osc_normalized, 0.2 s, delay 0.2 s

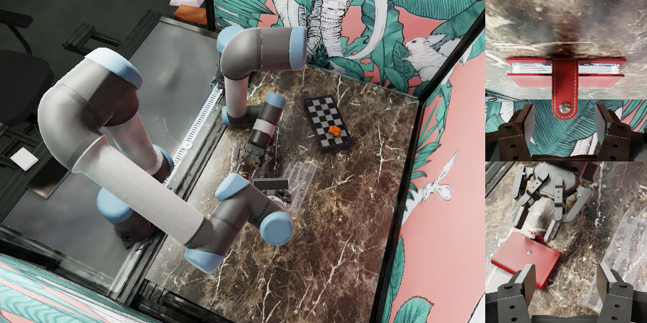R 379 -138 183, -31 56 -77, 88 48 0, 49. L 271 -52 55, 2 -91 -41, 100 3 0, 50. Camera 488 -523 1135, -20 42 -89, 90 44 0

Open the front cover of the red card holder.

[0.000, 0.000, 0.000, 0.000, 0.000, 0.000, -0.16, 0.000, -0.003, -0.004, 0.113, -0.001, 0.000, -0.17]
